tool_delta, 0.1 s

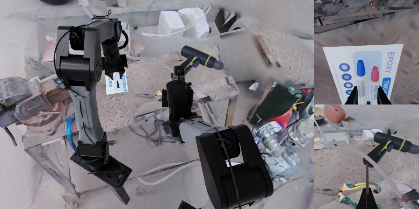R 69 664 487, 3 43 90, 100 -1 -2, 3. L -166 733 588, 0 100 -6, 98 1 18, 29. Camera 771, 0 85 53, 100 0 0

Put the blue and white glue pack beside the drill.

R500500500500500500497 L510541487500504519471
